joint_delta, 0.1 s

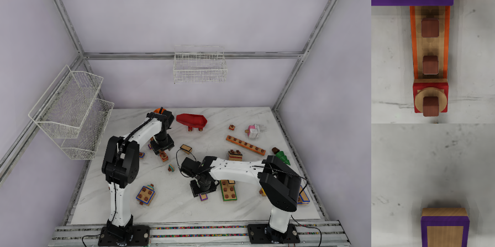R joints 59 107 69 -51 0 43, 170 -22 32, 0 1 -100, 27 -96 -1, 56. L joints -21 117 94 -67 0 -52, 363 164 77, 0 0 -100, 50 -87 0, 55. Camera -127 62 878, 65 -1 -76, -2 -100 0

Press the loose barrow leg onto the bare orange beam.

R497505478521500502499 L500500500500500500501
